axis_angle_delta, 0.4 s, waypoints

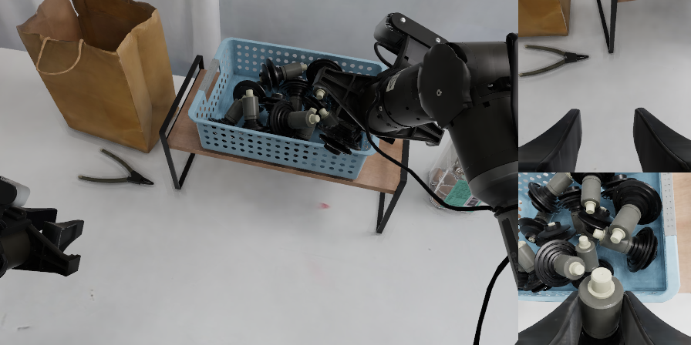R 420 -94 310, 49 33 -81, -3 -92 -39, 26. L 217 257 224, 71 -13 -70, -18 -98 0, 37. Camera 22 -62 729, 55 13 -82, 24 -97 0

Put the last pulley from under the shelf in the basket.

right position: 3.0 -1.1 1.5; rotation: 0.73 0.23 -0.65 21.2; gripper: 0.0
left position: -0.2 0.2 -0.8; rotation: 0.30 0.93 0.22 1.3; gripper: 3.8
